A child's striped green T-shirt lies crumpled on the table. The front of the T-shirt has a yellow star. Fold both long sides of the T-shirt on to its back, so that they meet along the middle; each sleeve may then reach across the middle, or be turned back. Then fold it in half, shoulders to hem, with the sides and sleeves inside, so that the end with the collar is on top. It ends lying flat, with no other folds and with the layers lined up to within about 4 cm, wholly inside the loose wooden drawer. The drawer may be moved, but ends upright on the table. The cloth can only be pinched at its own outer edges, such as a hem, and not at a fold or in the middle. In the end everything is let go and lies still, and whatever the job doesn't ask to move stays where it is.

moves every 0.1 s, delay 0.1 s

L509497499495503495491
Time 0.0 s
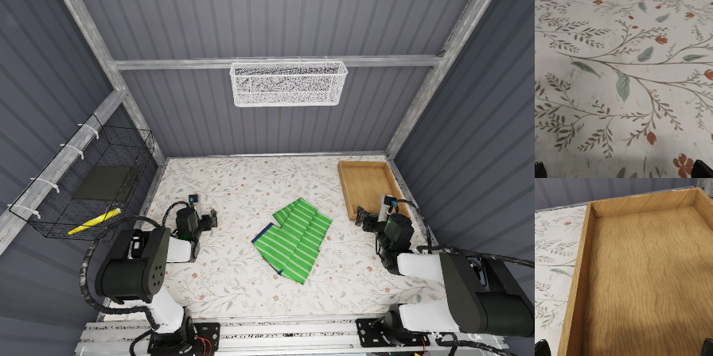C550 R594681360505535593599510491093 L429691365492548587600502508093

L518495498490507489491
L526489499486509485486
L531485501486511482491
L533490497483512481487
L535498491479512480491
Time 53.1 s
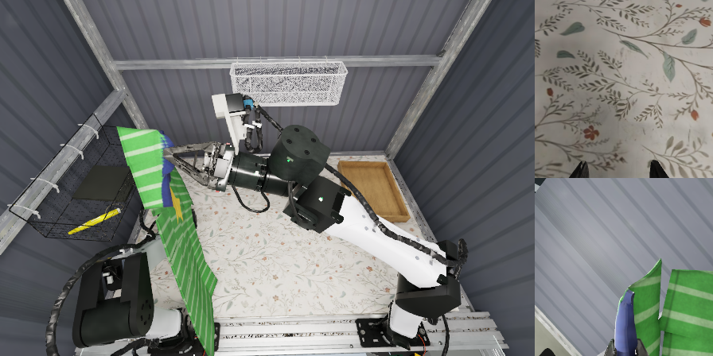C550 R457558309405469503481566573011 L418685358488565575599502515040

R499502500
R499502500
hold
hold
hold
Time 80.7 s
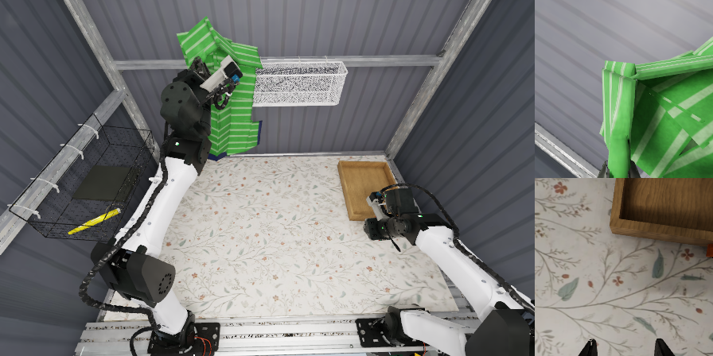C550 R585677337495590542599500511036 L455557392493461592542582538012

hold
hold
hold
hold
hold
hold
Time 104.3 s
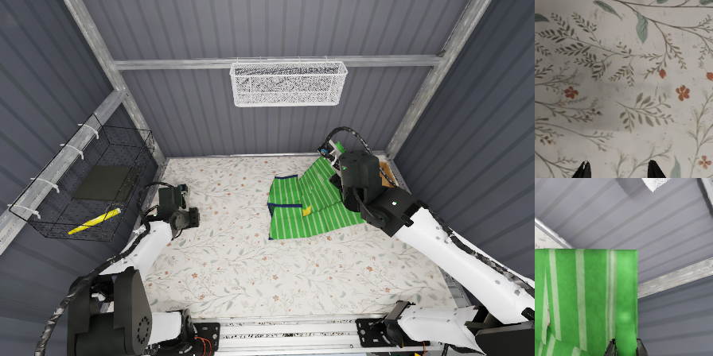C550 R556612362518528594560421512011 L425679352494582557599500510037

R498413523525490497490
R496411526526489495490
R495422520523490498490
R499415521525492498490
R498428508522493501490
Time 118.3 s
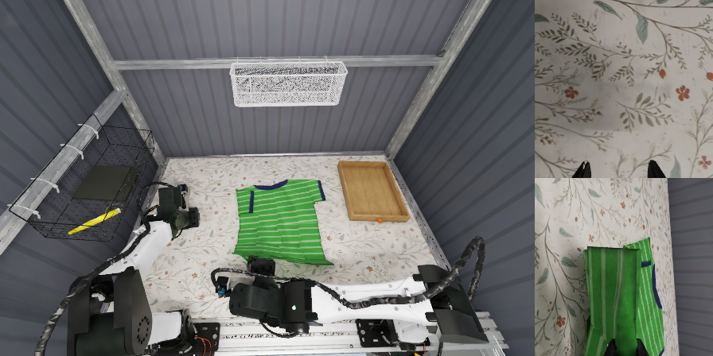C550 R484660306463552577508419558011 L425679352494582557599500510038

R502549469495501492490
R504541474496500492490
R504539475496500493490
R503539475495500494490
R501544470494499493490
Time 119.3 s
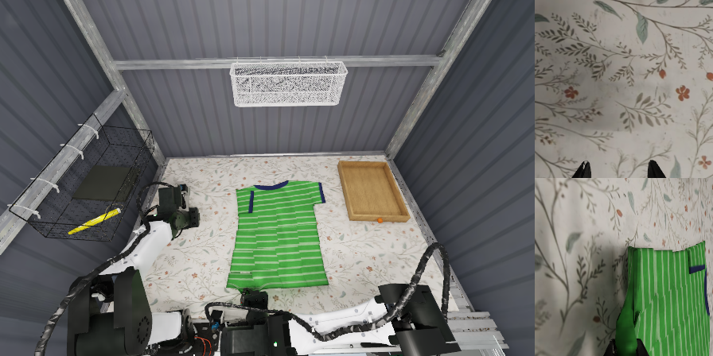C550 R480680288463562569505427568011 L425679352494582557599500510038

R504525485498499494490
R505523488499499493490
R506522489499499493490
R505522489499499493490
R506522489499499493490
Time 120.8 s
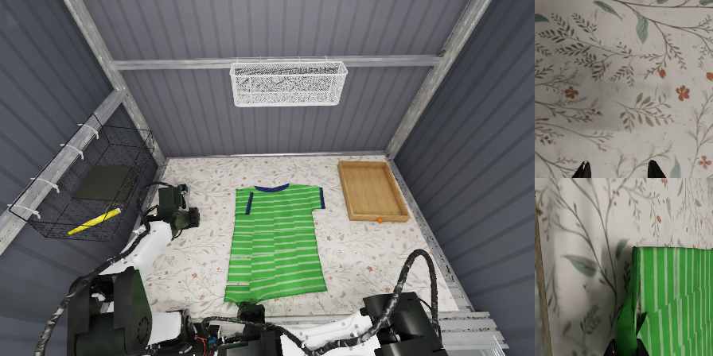C550 R478687281462565566502430571011 L425679352494582557599500510038

R506509501500500496490
R505508500499500496490
R505508499499500497490
R504507499499500497490
R503507498498499498490
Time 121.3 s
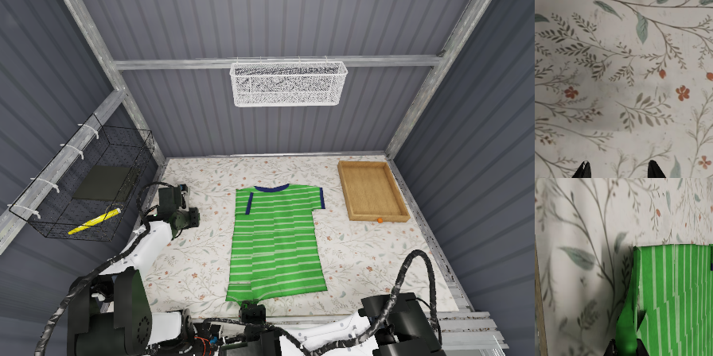C550 R479687282464564568501428569011 L425679352494582557599500510038

R502506498498499498490
R502505498
R502505498
R502505498498499499517 L514496505496502500500
R501505498498499499517 L527491509492504500500
R501504499498499499514 L536489513490505500500
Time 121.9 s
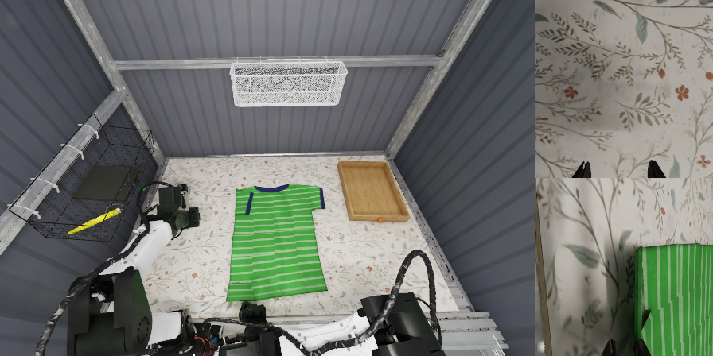C550 R480690281465567565499430572020 L427678353495582557600500509038

R497490504503501503500 L539493511486504500500
R494482506505502506500 L536500505483502501500
R493481507505502506500 L534503502482502501500
R501471498505503506500 L534505500481502502500
R507462489504503506500 L534507500481502502500
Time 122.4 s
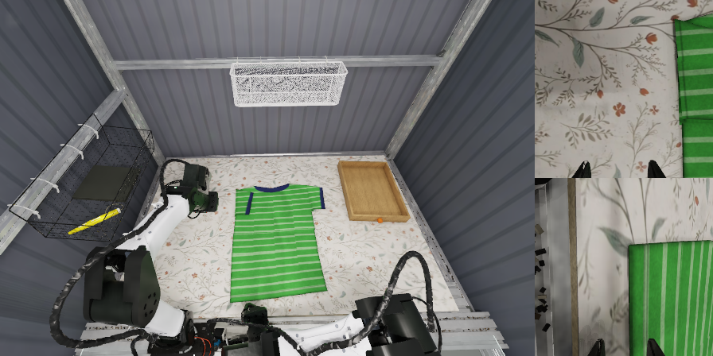C550 R481694280468571563495432574027 L444672361501587548600499500038

R513455481503503506500 L534508500481502503500
R522456491500507507500 L534515500481503503500
R531462506498512508500 L533521499480503503500
R537470517498515507500 L531525499481503503500
R543479524497517505500 L530530498481503503496
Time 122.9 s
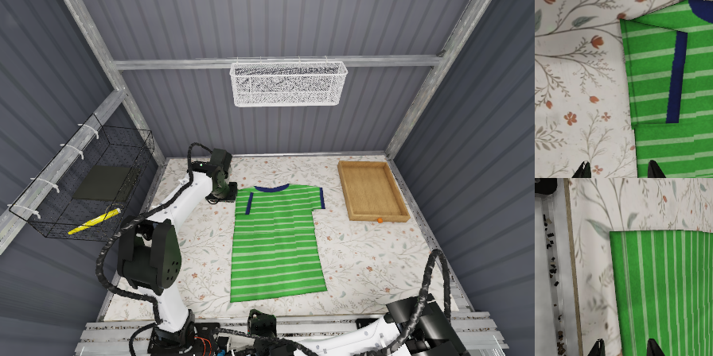C550 R487681274465569563504434575027 L460673368503594534600499493038

R544484527497517505500 L530533498482503503500
R542486527496517505500 L528533498483503502500
R542485526495516506500 L526536497485503502500
R541485525495516506500 L523537496485502502500
R540488523494515505500 L520535495486502502500
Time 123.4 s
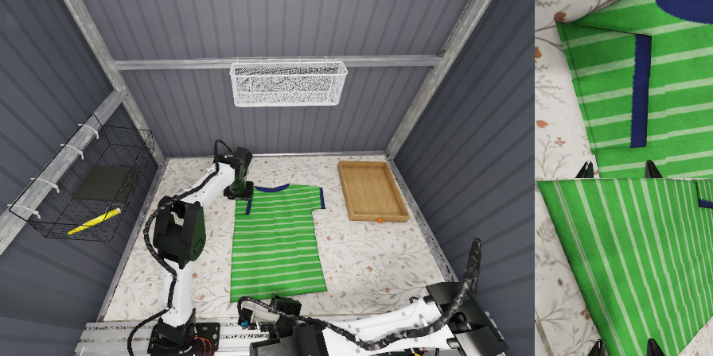C550 R502674283472570566524439575027 L472683372503598520599499488034

R540491522493515505500 L513535494489501502500
R541493521492515505500 L506534490491501502500
R539495519493514504500 L501531489493500502500
R540494519492514505505 L500526490494500501500
R541496519492515505505 L500523489493500502500
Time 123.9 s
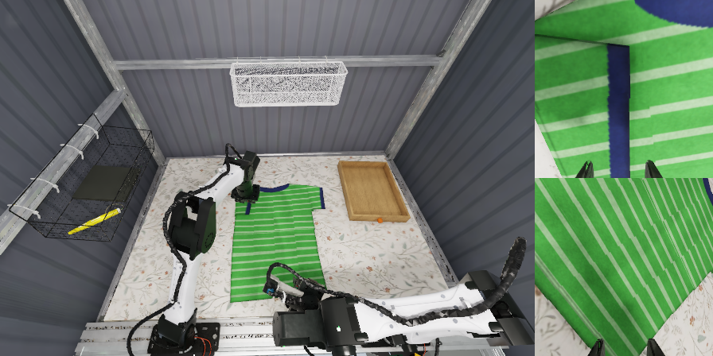C550 R516668293478572566544447573028 L476691374503599515599499486034

R539497518492514504500 L500519489494500502500
R539497517492514504500 L500517489494500502500
R539499517492513504500 L500515489494500502500
R538501516492512504500 L499515489494500502500
R538501516492512505500 L499514489494500502500
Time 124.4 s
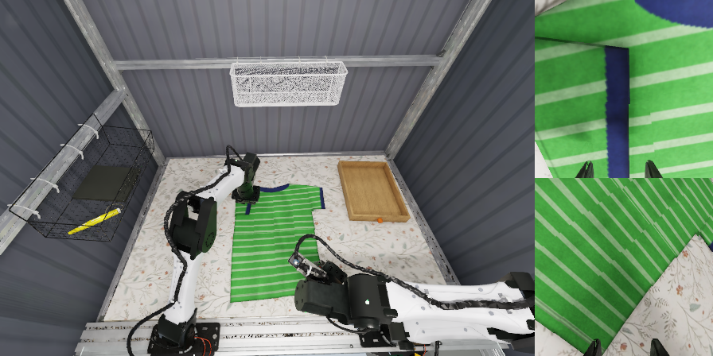C550 R531665302484575564563458565031 L476693374503599514599499486034

R537502517491512505500 L499511490495500502500
R534503515492511504500 L499505493496500501500
R534505515492510503500 L499501496
R533507516491509504500 L499499498
R531508516492508503500
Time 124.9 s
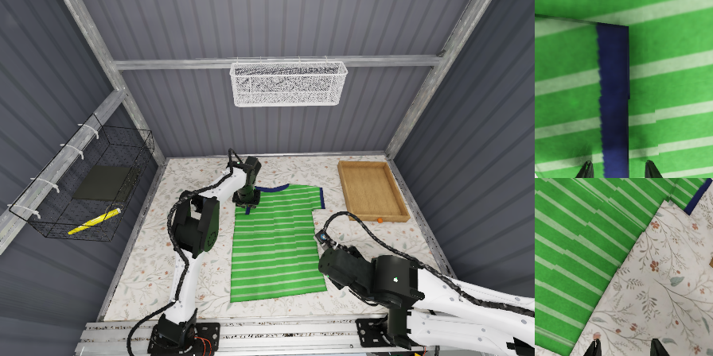C550 R546664310490579561579469553031 L476697371502600509599500486034

R530508516492507505505
R527509517492507506505 L500498502
R525509518493506506500 L500498502
R522510520494506507500 L500498503
R520511522494505508500 L500499503
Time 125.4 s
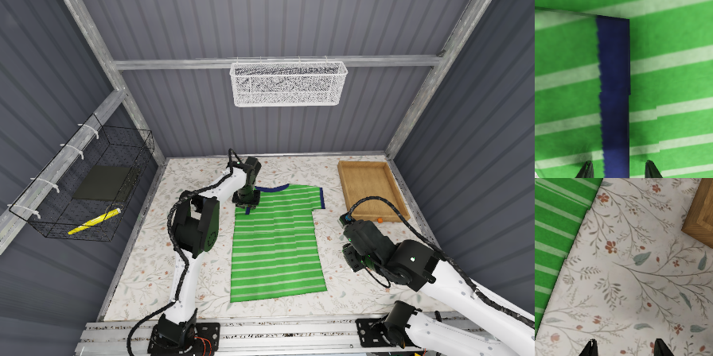C550 R562667318498584555590478537036 L476697371501600508599500486034

R520511523495505509500 L500499502
R519512525495505509500 L501499502
R518514526495504509500 L501499502
R517513527496504509500 L501499502
R509508521498501507500
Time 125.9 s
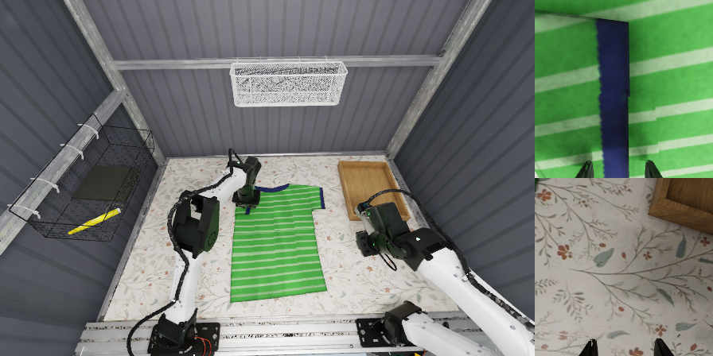C550 R576672326500588547597488521036 L476696371502600509599500486034

R505504519500500507500
R504502518501499506500
R506501519501501506500
R506500519502501505500
R503497518503500505500
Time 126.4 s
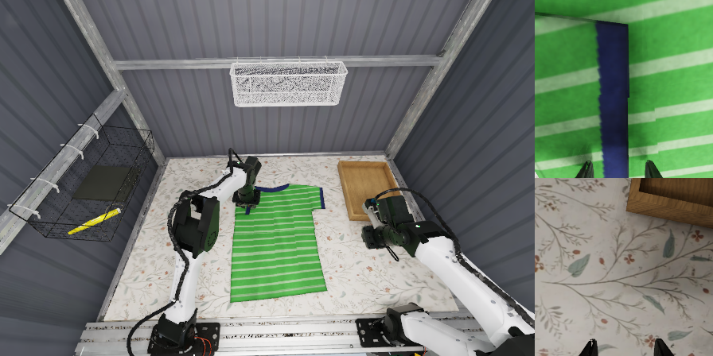C550 R582676330499591541599495514036 L476696371502600509599500486034

R502495518503499504500
R501494517503499504500
R501494517503499504500
R502494516503500504500
R502494516503499503500
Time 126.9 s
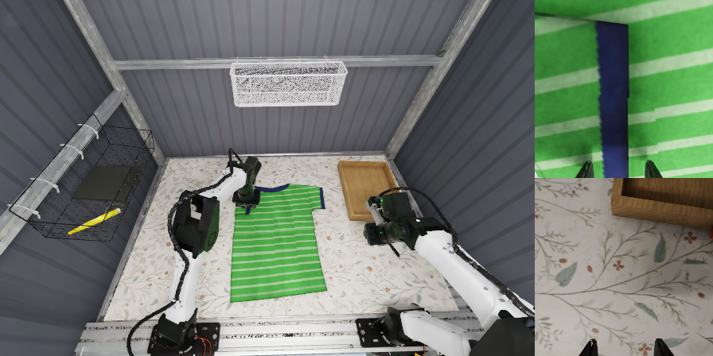C550 R584678333498592540599497510036 L476696371502600509599500486034

R500493514504498503500
R498492512504498503500
R497492511504497502500
R496492510504497502500
R497492510504497502500
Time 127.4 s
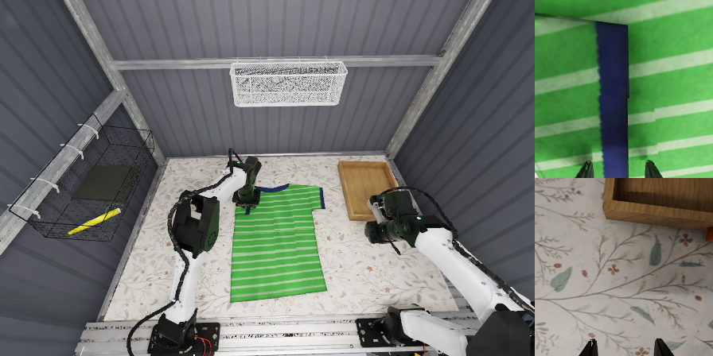C550 R586678334498592539600498509036 L476696371502600509599500486034

R497492510504498502500
R497494509504498502500
R498496506
R499499503
hold
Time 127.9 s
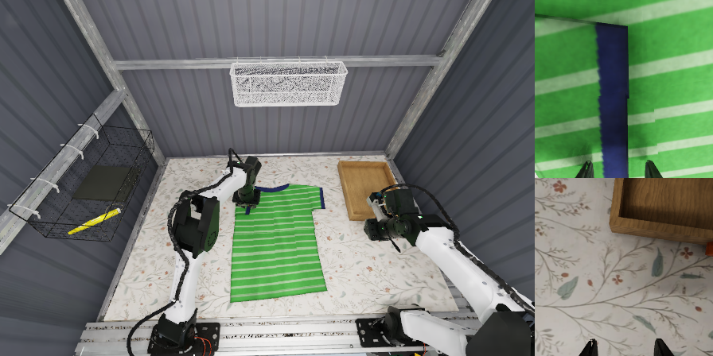C550 R585676337496590543599500511036 L476696371502600509599500486034

hold
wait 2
L499501500
L499501500
L500501499500500500466
L500501499500500500466
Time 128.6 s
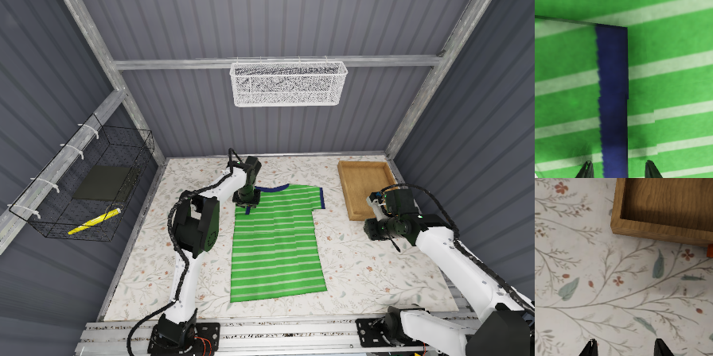C550 R585677337495590543599500511036 L476696372502600509599499486023

L500501499500500500488
L499501499500500500490
L499502498500500500490
L499502498499500500490
L494489497498500493490
